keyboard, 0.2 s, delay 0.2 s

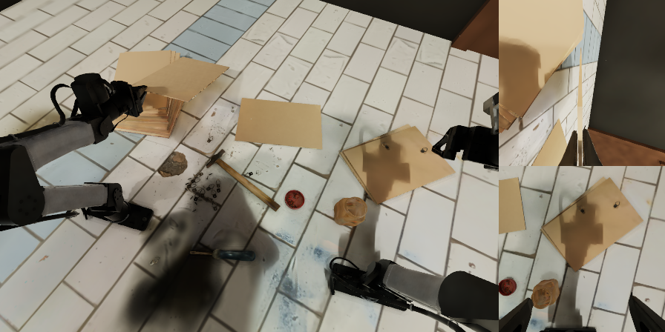R 456 415 253, 12 89 45, 96 0 -27, 92. L -333 549 568, 32 33 89, 7 -94 32, 4. Camera 721, 1 88 47, 100 -2 0

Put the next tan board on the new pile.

L> d55 f4 w15 k1 e13 j1 x4
